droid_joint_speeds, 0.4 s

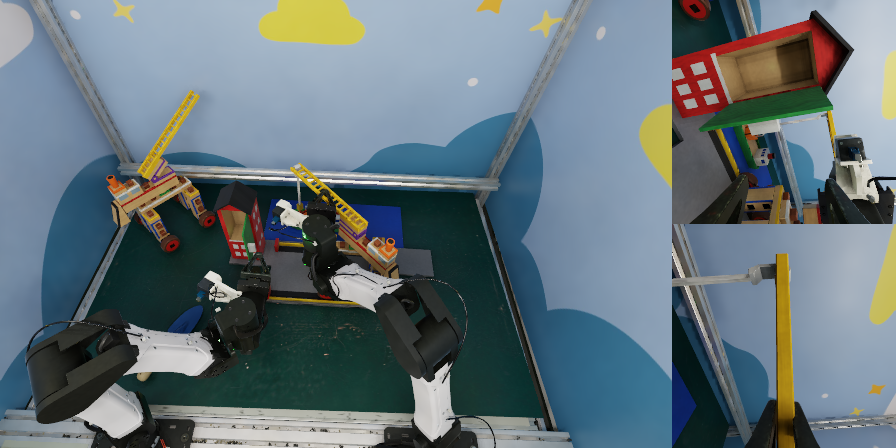R joints 39 112 72 43 42 -89, 496 -53 250, 100 -6 3, -3 -2 100, 10. L joints -54 92 30 59 -55 -81, 332 97 181, 100 5 -3, 4 -20 98, 55. Camera -115 -76 901, 62 -1 -78, 3 -100 3

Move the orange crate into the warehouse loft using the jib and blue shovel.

[0.00, 0.00, 0.00, 0.00, 0.00, 0.00, 0.94, 0.10, -0.44, -0.03, -0.73, 0.20, 0.42, 0.39]
